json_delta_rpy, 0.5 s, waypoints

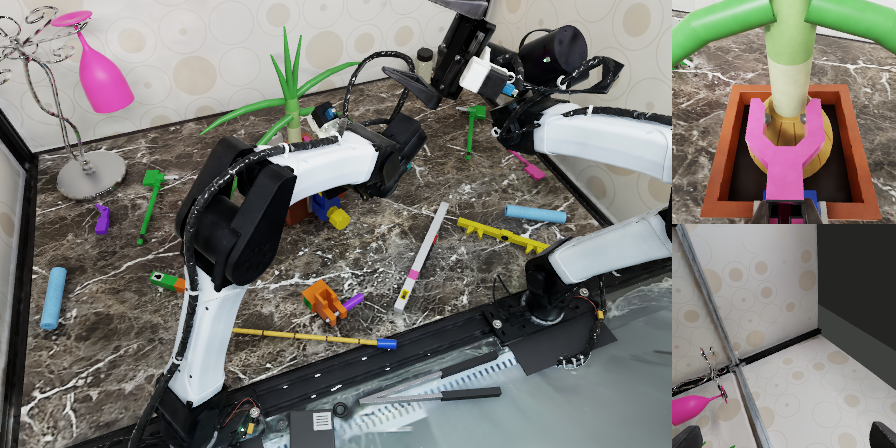R 238 -102 434, 19 90 40, 12 -43 90, 94. L 343 -11 147, 82 28 -50, 31 -95 -2, 18. Camera -237 166 730, 59 -21 -78, -34 -94 0

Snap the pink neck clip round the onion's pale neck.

{"right": {"position": {"x": 0.0, "y": 0.0, "z": 0.1}, "grip": 1.00}, "left": {"position": {"x": 11.6, "y": 1.8, "z": -0.1}, "rotation": {"roll": -1.1, "pitch": -0.6, "yaw": -0.1}, "grip": 0.00}}
